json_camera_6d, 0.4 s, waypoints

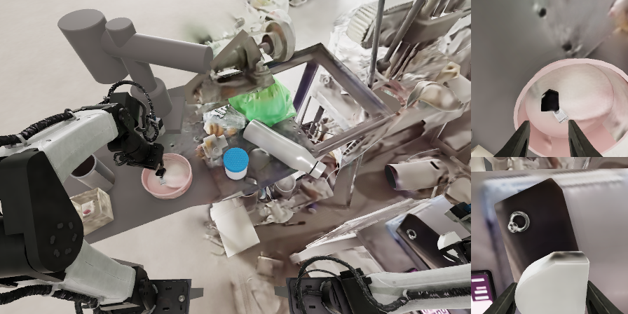R 596 244 568, -4 32 95, 94 -30 14, 67. L -245 21 634, 6 39 92, 98 17 -13, 39. Camera 623, -1 -53 -85
{"right": {"position": [0.596, 0.244, 0.568], "rotation": [-0.331, -0.898, 0.288, 0.943, -0.304, 0.137], "gripper": 0.067}, "left": {"position": [-0.245, 0.021, 0.634], "rotation": [0.205, -0.906, 0.370, 0.977, 0.166, -0.134], "gripper": 0.039}}

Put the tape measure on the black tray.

{"right": {"position": [0.594, 0.244, 0.568], "rotation": [-0.329, -0.899, 0.288, 0.943, -0.298, 0.145], "gripper": 0.056}, "left": {"position": [-0.245, 0.022, 0.634], "rotation": [0.205, -0.906, 0.371, 0.977, 0.166, -0.135], "gripper": 0.040}}
